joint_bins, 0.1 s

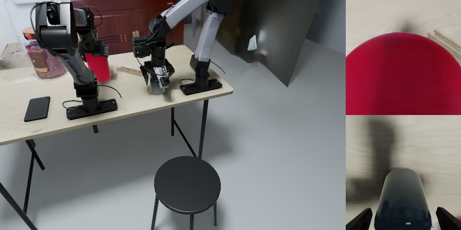R joints 87 76 46 -57 14 -95, 46 -46 64, 24 1 -97, -3 100 1, 91. L joints -15 58 42 -43 0 -1, 247 191 119, 48 -11 -87, -24 -97 -1, 92. Camera -816 203 565, 74 -28 -62, -35 -94 0

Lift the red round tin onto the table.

128 124 127 128 128 128 255 127 122 125 128 127 127 255
